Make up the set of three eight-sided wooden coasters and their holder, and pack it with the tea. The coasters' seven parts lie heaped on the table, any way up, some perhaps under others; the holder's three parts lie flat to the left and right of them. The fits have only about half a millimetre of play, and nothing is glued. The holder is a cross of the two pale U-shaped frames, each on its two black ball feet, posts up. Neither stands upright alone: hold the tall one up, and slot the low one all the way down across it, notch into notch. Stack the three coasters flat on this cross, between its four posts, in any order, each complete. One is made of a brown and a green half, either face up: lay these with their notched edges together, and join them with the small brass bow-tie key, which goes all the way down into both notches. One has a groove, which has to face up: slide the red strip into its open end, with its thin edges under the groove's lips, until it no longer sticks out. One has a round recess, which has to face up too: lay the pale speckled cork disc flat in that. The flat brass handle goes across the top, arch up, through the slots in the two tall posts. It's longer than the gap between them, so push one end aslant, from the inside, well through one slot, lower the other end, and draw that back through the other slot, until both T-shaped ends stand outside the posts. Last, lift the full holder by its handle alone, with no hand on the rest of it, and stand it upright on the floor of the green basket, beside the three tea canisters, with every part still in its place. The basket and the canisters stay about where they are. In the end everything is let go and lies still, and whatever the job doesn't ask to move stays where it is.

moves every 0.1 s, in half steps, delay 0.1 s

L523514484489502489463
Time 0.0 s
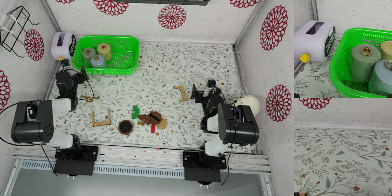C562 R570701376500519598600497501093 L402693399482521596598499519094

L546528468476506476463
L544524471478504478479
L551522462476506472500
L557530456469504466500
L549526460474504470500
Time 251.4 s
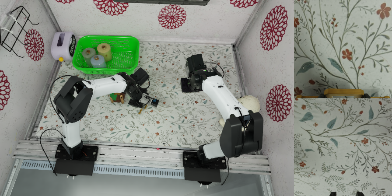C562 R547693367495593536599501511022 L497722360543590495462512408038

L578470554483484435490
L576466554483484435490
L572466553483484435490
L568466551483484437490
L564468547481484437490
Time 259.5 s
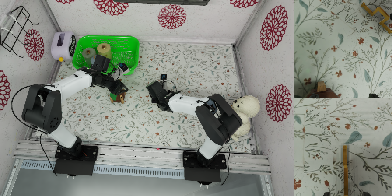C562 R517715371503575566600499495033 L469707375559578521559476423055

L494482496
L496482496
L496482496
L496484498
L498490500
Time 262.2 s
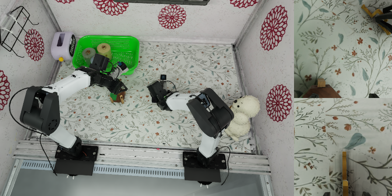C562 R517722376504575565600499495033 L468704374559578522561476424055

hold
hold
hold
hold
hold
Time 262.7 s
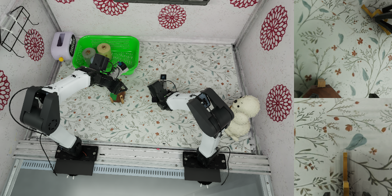C562 R517722376503576565600500496033 L468704375559578522561476424055

R500498500500502500495
R500498500500502500495
R500498500500502500490
R500498500500502500490
R502498500500502500490
R502498500500500498490
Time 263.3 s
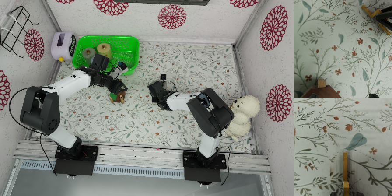C562 R517722376503576565600500496018 L468704375559577522561476424055

R500498500500500498491
R500498500500500498493
R500498502500500500495
R500498502500500500495
R500498502500500500495
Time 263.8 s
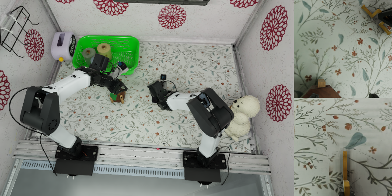C562 R517723376503576565600499496005 L468704375559577522561476424055

hold
hold
R498496502502500500505
R498498502
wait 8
R498468500 L481492491490488507500
R496440498500498500500 L461484485481474513500
R473422492504490502500 L434478481477464518500
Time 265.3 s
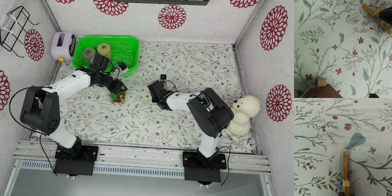C562 R517722376504577564600498495004 L466705374556580522564475427055

R451410486508480505500 L418468478477458520500
R450428482508478503500 L426468477483466515500
R442448474506474502500 L422474476483468515500
R438460471506470502500 L418484472481470515500
R429458469508466503500 L408486471481468515500
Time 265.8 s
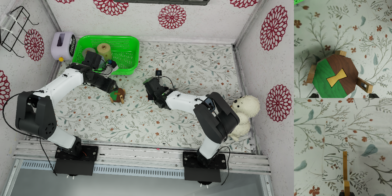C562 R509711374496573568600500506004 L452702372543587523580475446055

R422450470510464505500 L403484469483468515500
R416444472513462509500 L405482469483470515500
R410442473513460511500 L405484469483470515500
R406438473513460513500 L408486471483470515500
R404434473515458513500 L407486469483470515500
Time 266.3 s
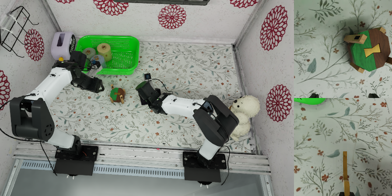C562 R496708368482570569596498527004 L433702369530593521592478468055

R406432473515460513500 L414484470485472515500
R404432471515458513500 L418486472485470515500
R408434471515460513500 L426490473485472515500
R414438472513462513500 L434492475485474515500
R432450479509470511500 L454492477489480511500
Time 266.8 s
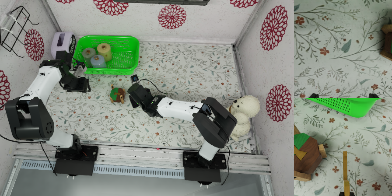C562 R481701363466565568589498546004 L417701366518597519598484488055

R443456482509474511500 L468498480489482509500
R447462484507476510500 L479502482488484507500
R448468482507476508500 L481502483488486507500
R450470482505478508500 L483504485488486505500
R457476483505480508500 L485502487488488505500
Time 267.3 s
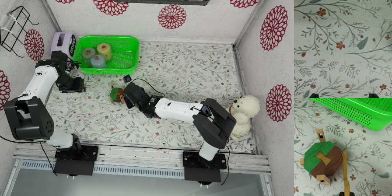C562 R474696361457561567583498555004 L413702365513598516599488497055

R461480485503482508500 L487500487490490505500
R463482487502484506500 L489498487492490505500
R463480487502484506500 L489498487492490505500
R461478485503484508500 L489500487492490505500
R469480486503486508500 L491500487492492503500
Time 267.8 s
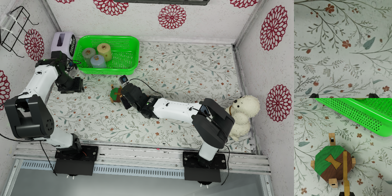C562 R471695360454560565581498559004 L411702365510598514599490502055

R473484488502488506500 L495498488492494503500
R477486492502488506500 L497498488494496500500
R479486492500490506500 L497496488494498500500
R479484492500490506500 L499496488
R479486492500490506500 L499496490
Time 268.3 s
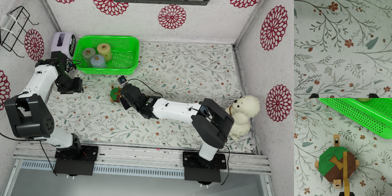C562 R469695359452560564579498561004 L410703364509599513599490504055

R483486493500492506500 L499496492
R488490495500494504500 L500498496
R494494496
R496494498
R500496500
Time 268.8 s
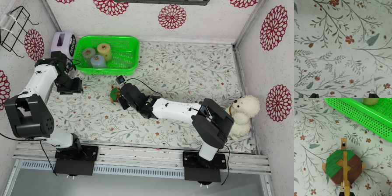C562 R467693358449559562577499564004 L410702363509599511599490505055

hold
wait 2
R484498523502496502500
R465496547504488502500
R449496564504484502500
R447502572504484502500
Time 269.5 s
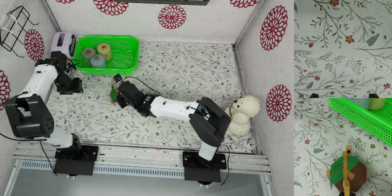C562 R462692363445557561574500568004 L410702363509599511599490505055

R449502572506484502500
R449500566506484502500
R465502547504488502500
R478508534502490502500
R488518525502494500500
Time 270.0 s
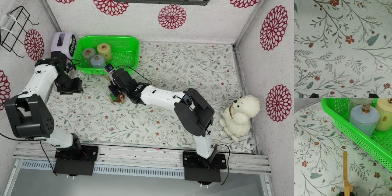C562 R453691374439553559569498573004 L410702363509599511599490505055

R491532517
R496540506500496500500
R504546500
R510550497
R512550497
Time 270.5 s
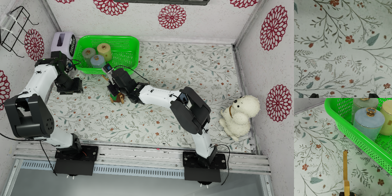C562 R451694375437551558567498575005 L410702363509599511599490505055

R514550497496500496500
R514546495496502494500
R516546493496502494500
R516544493496502494500
R517542491496502494500
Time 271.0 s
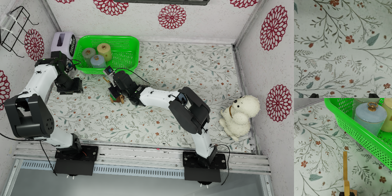C562 R452697375437552558566498575005 L410702363509599511599490505055

R519538489496500494500
R521536486496500496500
R519528489
R513518491
R510508495
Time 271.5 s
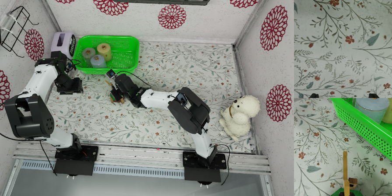C562 R454701373438554557566498575005 L410702363509599511599490505055

R510506497
R510506497
R510508497
R510508495
R506502498
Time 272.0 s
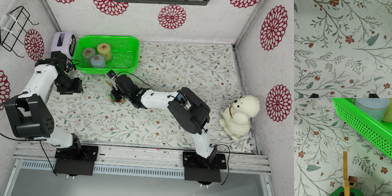C562 R454703373438554557566498575005 L410702363509599511599490505055

R504496498
R500490500
R500490500
R500490500
R500490500
R500492500
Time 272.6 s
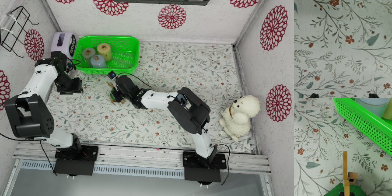C562 R454703373438554557566498575005 L410702363509599511599490505055

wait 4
R502502500
R504502498
R504502494
R506500494
R504498494
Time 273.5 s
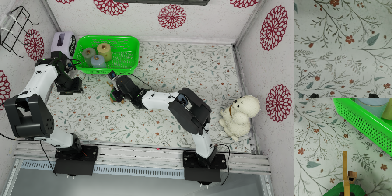C562 R455703372438555557566498575005 L410702363509599511599490505055

R504496494
R502498494
R500498494
R500500496
hold
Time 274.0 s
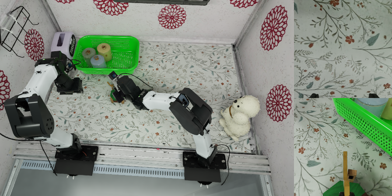C562 R456702372438554557566498575005 L410702363509599511599490505055

R502500498498504500500
R504500498498508500500
R506500500498512500500
R508500501498516500500
R510502503498518500500
R510504505500518500500
R512504503500518498500
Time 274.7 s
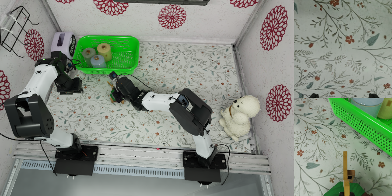C562 R456702372441553561571499570005 L410702363509599511599490505055

R514504503498518498500
R514504501498516498500
R516506499498516498500
R514506499498512498500
R512506499498508498500
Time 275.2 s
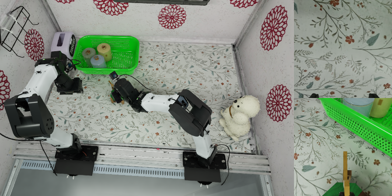C562 R457701372445553565576499565005 L410702363509599511599490505055

R510506499498506498500
R508506501498506496500
R508506501498506496500
R506504502
R504502502
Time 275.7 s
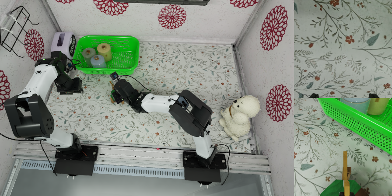C562 R458702371447554565577499564005 L410702363509599511599490505055

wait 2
R498496502
R498496502
R498496502
R498496502
R498496502
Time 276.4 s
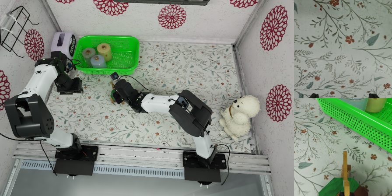C562 R458703371448555566578498563005 L410702363509599511599490505055

R498496502
R500496500
R504496496500502502500
R508498493
R509498491498502502500
R511502489496502502500
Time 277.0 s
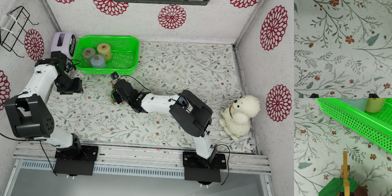C562 R458702371448554566578499563005 L410702363509599511599490505055

R513508487
R515508485
R515508483
R515510481
R513512481
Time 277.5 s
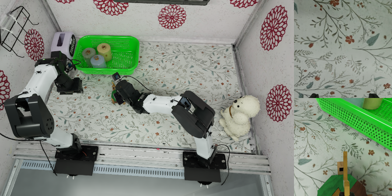C562 R461702369449556565578499562005 L410702363509599511599490505055

R511512481
R511514481
R509512485
R505510490
R504508494
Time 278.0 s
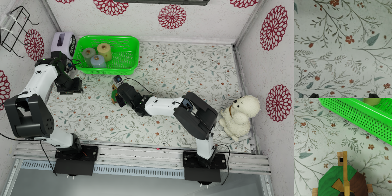C562 R462703367449556565578499562005 L410702363509599511599490505055

R502508496
R504510496
R504508496
R502508496
R500504496
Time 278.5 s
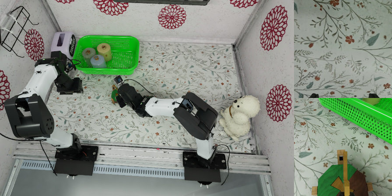C562 R463704367449556566579500562005 L410702363509599511599490505055

hold
hold
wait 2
R504508500492500495500
R506514500487498489500
R506514498487498487500
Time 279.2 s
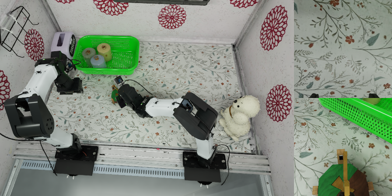C562 R463704366449556565579500562005 L410702363509599511599490505055

R504512498485496485500
R502512498483494485500
R502514498481494483500
R504518500479494482500
R506522502478494480500
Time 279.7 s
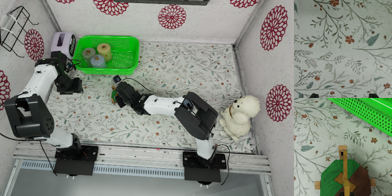C562 R462704365451563560577500563005 L410702363509599511599490505055

R506526504478494480500
R501524508481494481500
R497524512483494483500
R499524510487496487500
R503526508489496489500
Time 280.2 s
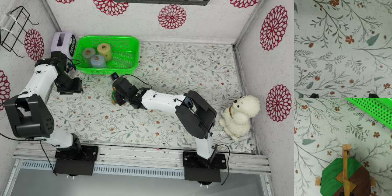C562 R462703366454571553576500565005 L410702363509599511599490505055

R505528508491496491500
R503524510493496492500
R499518512496498494500
R499516512498498494500
R499516510
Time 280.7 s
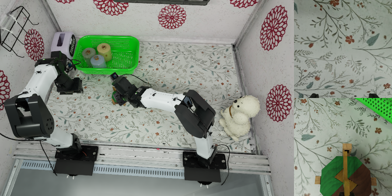C562 R462704366456574551576500565005 L410702363509599511599490505055

R502514506
R504514502
R504512500
R502508500
R502504500
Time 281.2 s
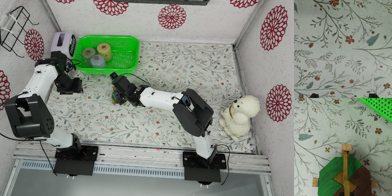C562 R462706366456575550575499566005 L410702363509599511599490505055

hold
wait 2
R500498500498502500500
R500500500496502498500
R500500502
R500502502
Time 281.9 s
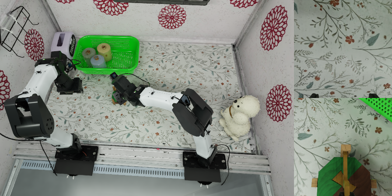C562 R462705367457575550575499566005 L410702363509599511599490505055

R500508500
R498506500
R498506502
R498504502
R498504500
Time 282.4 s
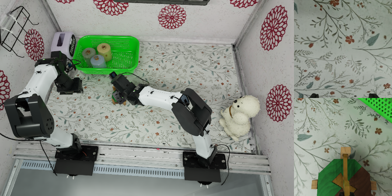C562 R462706367457576550575499566005 L410702363509599511599490505055

R500504500
R500504498
R500504498
R500504498
R500504498
hold
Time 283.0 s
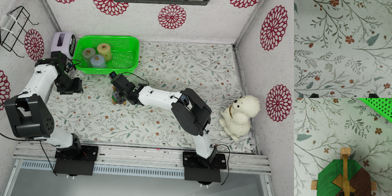C562 R462706367458576549575499566005 L410702363509599511599490505055

hold
hold
R498500500502502502500
R498498502504500504500
R498502502504500504500
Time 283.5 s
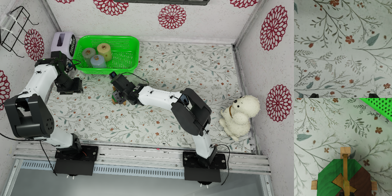C562 R462706367458576549576500565005 L410702363509599511599490505055

R502506500506500504500
R500508502
R500508502
R494502506
R493502509504502502500
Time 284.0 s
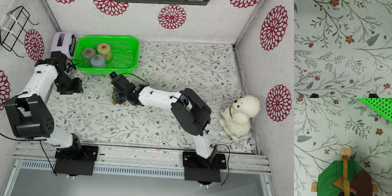C562 R461707368457575550576500565005 L410702363509599511599490505055

R491502511502502500500
R491502511
R495504508500502498500
R502504504498504494500
R502504502496504494500
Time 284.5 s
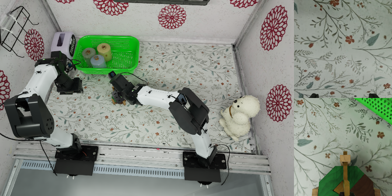C562 R459707369457575550576500565005 L410702363509599511599490505055

R504504502496504494500
R502502502496502494500
R502502502498502494500
R502502502
R502502502
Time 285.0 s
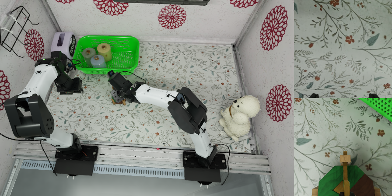C562 R459707369459578548576500564005 L410702363509599511599490505055

hold
R502502502
R502502502
R502504502
R502502502
R502502502
R502502502
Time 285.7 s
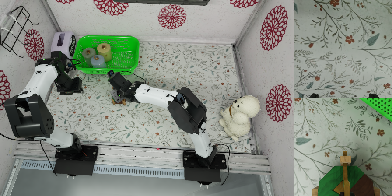C562 R459707369460578548577500564005 L410702363509599511599490505055

hold
hold
hold
R500502500500500500517
R500502500500500500517
R500502500500500500511
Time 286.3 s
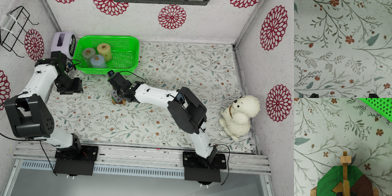C562 R460708369461578548577499564020 L410702363509599511599490505055

hold
R500496500
R500496500
R500496500
R500496500
R500496498
R500496500
R500496500
R500496500
R500496498
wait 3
R509488485498500498500 L522496504512512497500
R516478471496498496500 L543494511524522494500
R522458466 L563492511533532491500
R522438466 L577490510539540489500
R532428474494504498500 L579490512541542489500
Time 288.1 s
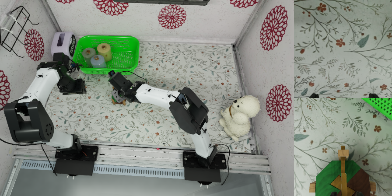C562 R462704368461579548577499564020 L417702364514597521599488492055

R545430479490506497500 L577490514543542489500
R564450477486510495500 L573490515541540489500
R582464476481514493500 L567488515539538489500
R591482477479514494500 L559488516535532489500
R598500471475514490500 L557488516533532489500
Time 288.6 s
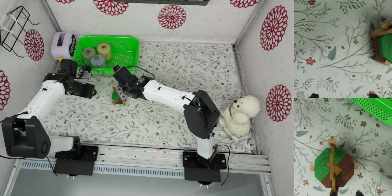C562 R472693365465581547581501559020 L429702364526589537593487467055

R600510464473514488500 L559488514533532489500
R593510463473512488500 L559486512531530492500
R593506461475514490500 L559486512533532491500
R595502461475514492500 L561484511535532491500
R591504461475512492500 L557486510533530489500
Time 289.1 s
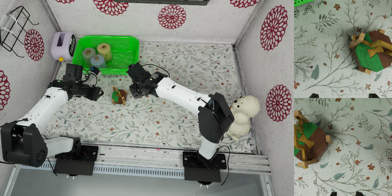C562 R489693362474588540587503550020 L439701366537582545585489449055

R588502465477512492500 L557484510533530489500
R576502470479512494500 L551482512531528490500
R568504471479510494500 L547482511529524492500
R556504472482508495500 L541482509525522492500
R544504473484506495500 L535482507523518492500
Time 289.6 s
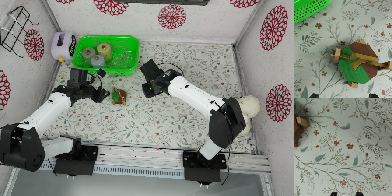C562 R503691361480591536591504541020 L447701367547574549577494436055

R530506474488502497500 L532486504521518492500
R518506477490500497500 L532492500518516495500
R512506479492498497500 L532494498518516495500
R509504481492498499500 L530494498516516495500
R509504483492498499500 L528494498516516495500
